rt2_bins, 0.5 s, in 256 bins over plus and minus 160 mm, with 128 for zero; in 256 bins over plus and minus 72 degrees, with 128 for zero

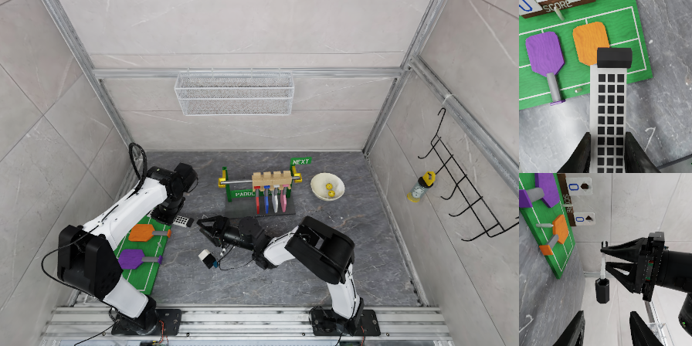R 251 147 158, 31 95 -3, 1 2 100, 43. L 289 274 159, 13 39 -91, 96 -29 1, 30. Camera -128 -44 890, 64 0 -77, 0 -100 0

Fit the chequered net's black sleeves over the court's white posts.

0 133 138 128 129 127 127 135 128 128 128 128 128 128 255
